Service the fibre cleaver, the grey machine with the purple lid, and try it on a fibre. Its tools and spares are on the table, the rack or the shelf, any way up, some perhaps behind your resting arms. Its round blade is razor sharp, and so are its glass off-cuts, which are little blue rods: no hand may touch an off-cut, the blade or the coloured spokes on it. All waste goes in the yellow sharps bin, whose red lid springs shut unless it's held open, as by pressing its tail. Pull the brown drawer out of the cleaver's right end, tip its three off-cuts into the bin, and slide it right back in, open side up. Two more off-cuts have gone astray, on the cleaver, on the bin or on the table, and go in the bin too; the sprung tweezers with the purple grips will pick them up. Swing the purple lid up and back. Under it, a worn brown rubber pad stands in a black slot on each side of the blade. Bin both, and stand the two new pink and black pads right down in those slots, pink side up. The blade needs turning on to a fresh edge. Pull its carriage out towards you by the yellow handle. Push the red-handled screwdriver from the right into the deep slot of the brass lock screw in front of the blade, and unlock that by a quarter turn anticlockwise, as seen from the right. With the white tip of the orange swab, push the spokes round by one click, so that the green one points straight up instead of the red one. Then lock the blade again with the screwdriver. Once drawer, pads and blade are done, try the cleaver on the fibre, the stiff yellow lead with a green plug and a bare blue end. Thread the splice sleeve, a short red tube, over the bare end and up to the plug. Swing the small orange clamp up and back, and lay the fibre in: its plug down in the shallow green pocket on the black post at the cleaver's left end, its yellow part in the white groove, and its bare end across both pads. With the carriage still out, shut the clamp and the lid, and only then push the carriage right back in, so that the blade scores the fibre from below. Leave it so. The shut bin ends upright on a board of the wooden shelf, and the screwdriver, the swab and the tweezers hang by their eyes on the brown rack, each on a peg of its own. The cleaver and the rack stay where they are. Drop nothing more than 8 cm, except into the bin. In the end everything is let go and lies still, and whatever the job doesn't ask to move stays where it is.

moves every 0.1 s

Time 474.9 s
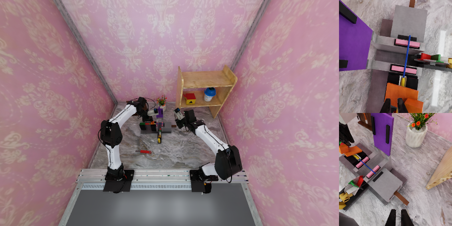C553 R511678366451564559577500564008 L460694376548587507518498402010

L503495482503500498500
L503493487503500498500
L503493488503501498500
L503492489502501498500
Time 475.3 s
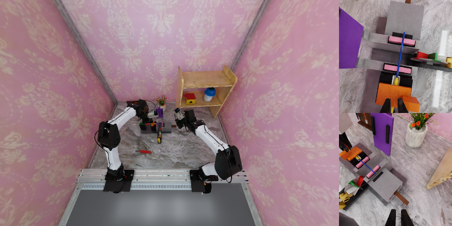C553 R511678366451564559577500564008 L460696374548587509518500402010

L503493487
L503492488
L503494485
L503496483
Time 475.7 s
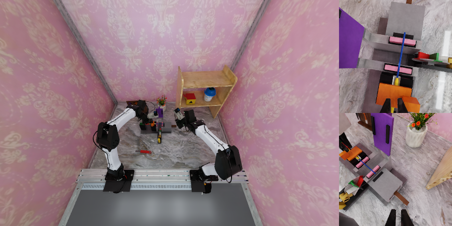C553 R511678366451564559577500564008 L460696374549586512519503402010

L502498481497501499500
L502499480496502499500
L502499480495502500500
L502499480495502500500
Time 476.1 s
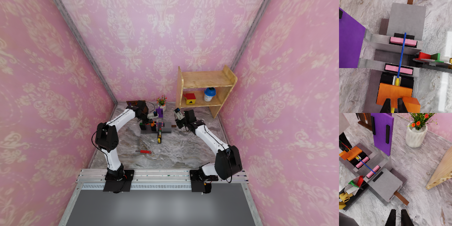C553 R511678366451564559577500564008 L460696374549586514519505402009

L502498480494502500500
L502498480494502500500
L502498480494502500500
L502498480494502500500
L502498480494502499500
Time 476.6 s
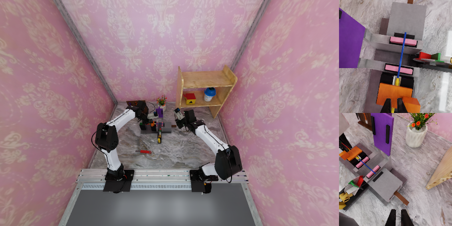C553 R511678366451564559577500564008 L460696374549586515519506402009

L502498481494502499500
L502499481493502499500
L503500482493502499500
L503502483492502499500
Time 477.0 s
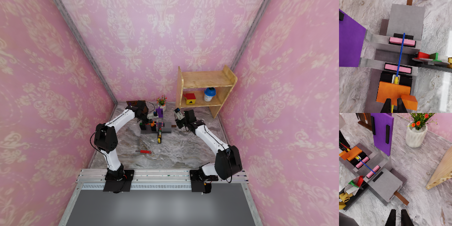C553 R511678366451564559577500564008 L461695370549586512518504402008

L502503484493502499500
L497503505
L493502521507496501500
L494498529510496501500
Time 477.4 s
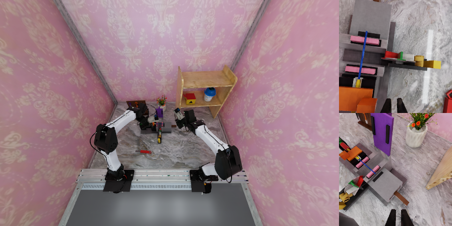C553 R511678366451564559577500564008 L462696361549587499514490401009

L496498529511497500500
L498498526510498500500
L501497522509499500500
L503497517507500500500
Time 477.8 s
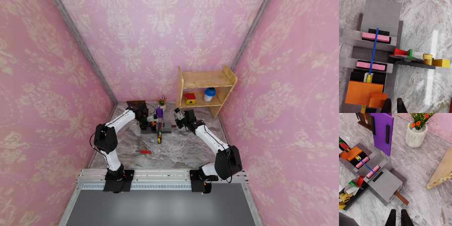C553 R511678366451564559577500564008 L460696364549587502516493402009

L503498516507500500500
L503498516507500500500
L503498515507500499500
L503497515507499499500
L504497515507500499500
L504497514507500499500
R492500511500503500500 L503497508507500499500
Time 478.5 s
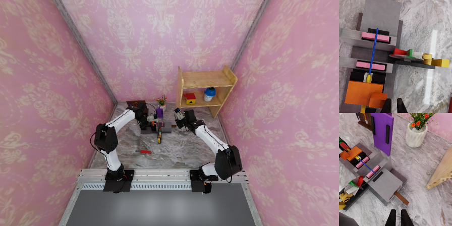C553 R511678366451564559577501564008 L460696364549587502516493402009

R484500522499506500500 L502497502507499499500
R477498534500509500500 L501497499507499499500
R473491540503511501500 L500496496506500499500
R474486543504512501500 L498494494504499499500
